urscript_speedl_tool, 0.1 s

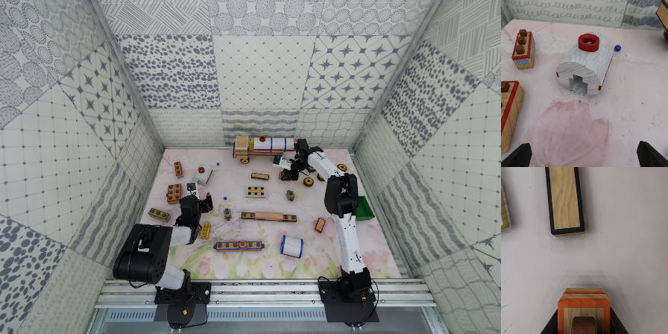R 178 859 634, -47 87 14, 27 0 96, 31. L -237 817 485, -9 43 90, 99 -4 11, 87. Camera 894, 0 78 63, 100 0 0

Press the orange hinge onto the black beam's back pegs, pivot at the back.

speedl(in_tool([0.033, -0.191, -0.129, 0.08, -0.01, -0.14]), a=5) # right
rq_move(255) # right
speedl(in_tool([0.000, 0.000, 0.000, 0.00, 0.00, 0.00]), a=5) # left
rq_move(0) # left
